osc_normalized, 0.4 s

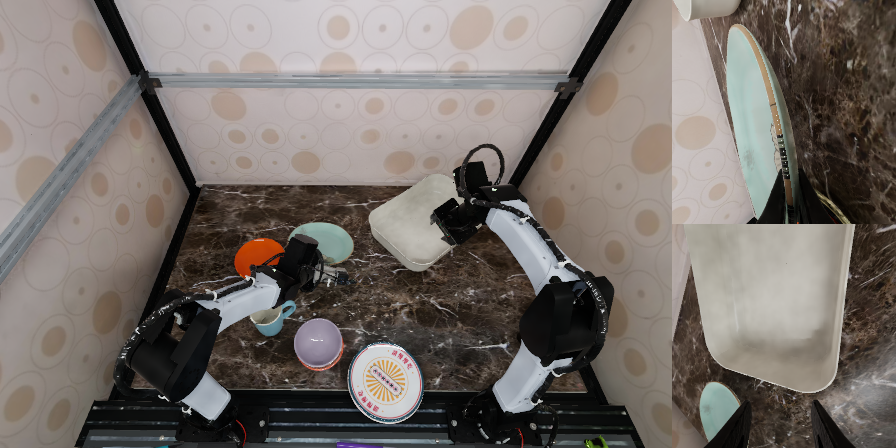R 420 -220 186, 41 17 -90, -71 -57 -43, 44. L 373 113 95, 69 -23 -69, -67 17 -72, 9. Camera -125 52 874, 63 0 -77, 1 -100 0

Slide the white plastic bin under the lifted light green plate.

[0.039, -0.102, 0.034, -0.024, -0.017, 0.021, 0.03, -0.024, 0.024, 0.012, 0.072, -0.040, 0.107, 1.00]
